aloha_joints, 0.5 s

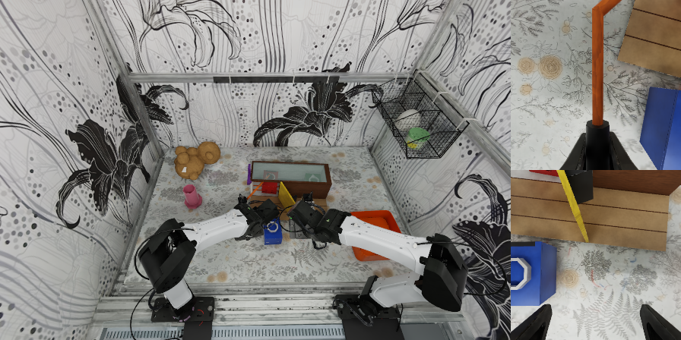R joints 51 79 54 -45 22 46, 236 -116 123, 50 1 -87, 2 -100 0, 85. L joints -51 94 62 -50 -20 -61, 245 101 84, 37 12 -92, 21 -98 -4, 17. Camera -146 69 908, 64 -1 -77, -2 -100 0
[-0.895, 1.641, 1.086, -0.867, -0.341, -1.070, 0.19, 0.891, 1.378, 0.950, -0.794, 0.383, 0.795, 0.95]

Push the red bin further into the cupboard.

[-0.909, 1.637, 1.089, -0.879, -0.333, -1.086, 0.00, 0.890, 1.378, 0.950, -0.794, 0.383, 0.795, 0.96]
